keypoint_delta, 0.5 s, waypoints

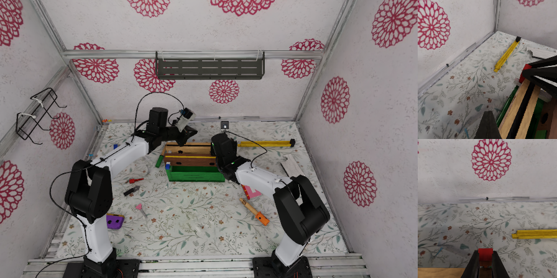R 53 685 571, 0 38 93, 100 1 0, 15. L -66 665 592, 77 44 46, 53 -2 -85, 0. Camera 881, -1 77 64, 100 1 0

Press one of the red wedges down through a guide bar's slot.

R500515501515507497485506497 L500500500500500500500500500
